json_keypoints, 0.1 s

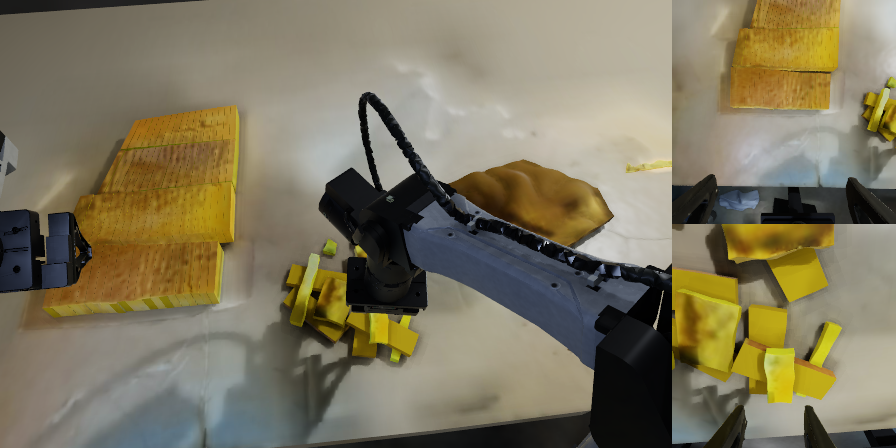R 272 -71 81, 3 1 -100, -17 -99 -1, 42. L 276 289 300, 46 -2 -89, -1 -100 1, 93. Camera 23 22 707, 53 -6 -84, -12 -99 0
{"right": {"points": [269.4, -72.1, 200.8, 277.6, -40.7, 81.2, 267.2, -101.7, 80.5]}, "left": {"points": [221.7, 290.9, 406.6, 275.6, 232.4, 300.4, 277.0, 345.6, 299.1]}}

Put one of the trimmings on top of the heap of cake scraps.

{"right": {"points": [269.2, -71.9, 190.9, 274.7, -41.7, 70.9, 263.9, -101.8, 70.8]}}
